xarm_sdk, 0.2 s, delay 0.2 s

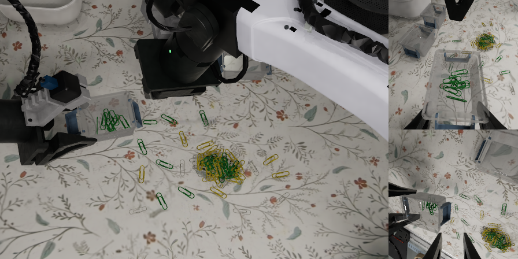R 280 23 128, 1 35 -94, 27 -90 -34, 25. L 251 130 75, 21 -78 -59, -96 -27 1, 56. Camera 3 3 704, 36 -5 -93, -1 -100 5
right.set_servo_cartesian([279.6, 23.0, 128.1, -160.1, -6.2, 14.3])
right.set_gripper_position(233)
left.set_servo_cartesian([250.7, 130.0, 74.6, 179.1, -54.0, -73.9])
left.set_gripper_position(508)

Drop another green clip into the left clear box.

right.set_servo_cartesian([299.3, -48.4, 50.0, -178.2, -4.1, 18.4])
right.set_gripper_position(238)
left.set_servo_cartesian([250.9, 129.9, 74.8, 179.2, -54.1, -74.0])
left.set_gripper_position(130)
